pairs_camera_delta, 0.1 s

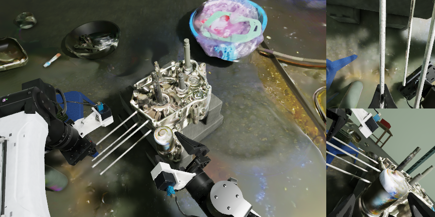R 14 98 542, -59 -66 46, 58 -75 -32, 83. L -191 113 584, 28 44 85, 67 55 -50, 5. Camera 738, -8 -58 -81

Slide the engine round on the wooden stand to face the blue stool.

R: position x=+6 y=+11 z=-17 rotation rx=+2.7 ry=+1.3 rz=-4.1 grip=+1 | L: position x=+2 y=+2 z=-2 rotation rx=-0.9 ry=+1.2 rz=-0.2 grip=-5
